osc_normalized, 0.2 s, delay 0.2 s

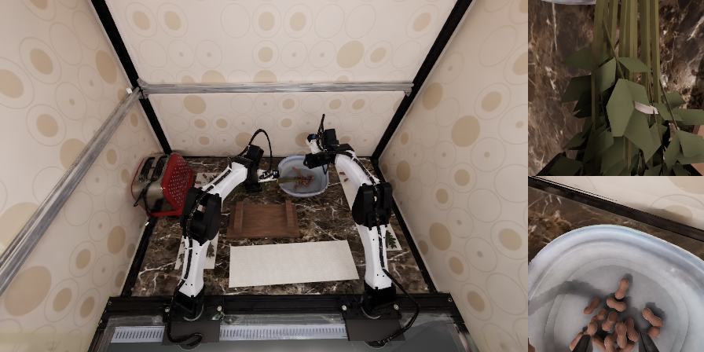R 588 -156 139, 53 33 -78, 39 -91 -12, 34. L 482 100 114, 40 -12 -91, -92 -12 -38, 74. Camera -127 67 896, 64 -1 -77, -1 -100 0

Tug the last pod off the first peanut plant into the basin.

[-0.134, 0.172, -0.043, -0.109, -0.057, 0.152, 0.27, 0.000, 0.000, 0.000, 0.000, 0.000, 0.000, -0.33]
